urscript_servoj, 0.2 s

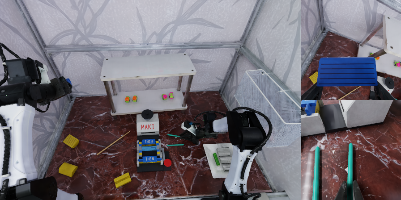R joints -5 117 55 -12 -56 -72, 359 -192 15, 20 82 -53, 97 -25 -2, 7. L joints 14 85 110 -63 10 -16, 375 361 402, 79 0 -62, 24 -92 31, 75. Camera -116 22 828, 70 -4 -72, -6 -100 0
servoj([-0.0846, 2.0427, 0.9575, -0.2086, -0.9766, -1.2538]) # right
rq_move(235) # right
servoj([0.2497, 1.4849, 1.9211, -1.1046, 0.1735, -0.2768]) # left
rq_move(41) # left

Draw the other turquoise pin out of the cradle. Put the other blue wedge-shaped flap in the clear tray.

servoj([-0.0836, 2.0428, 0.9552, -0.2069, -0.9679, -1.2560]) # right
rq_move(255) # right
servoj([0.4447, 1.5662, 2.1025, -1.0989, 0.2801, -0.2370]) # left
rq_move(71) # left
